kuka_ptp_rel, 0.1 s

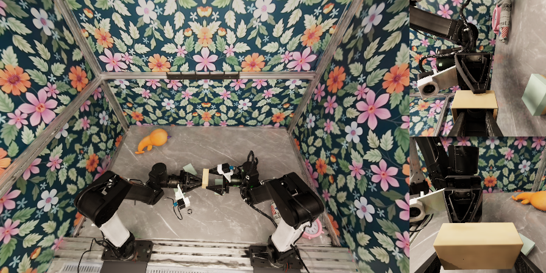R joints 22 100 29 65 -65 -5, 261 -34 155, 4 100 -5, 100 -4 -2, 75. L joints -29 99 28 65 61 94, 242 6 160, 2 -100 -6, -2 6 -100, 23. Camera -103 -46 853, 67 5 -74, 4 -100 -3

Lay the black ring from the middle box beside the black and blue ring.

R: GRIP(72.4)
L: PTP_REL {A1 -0.09, A2 0.18, A3 0.08, A4 0.14, A5 -0.09, A6 -0.02}
L: GRIP(28.2)
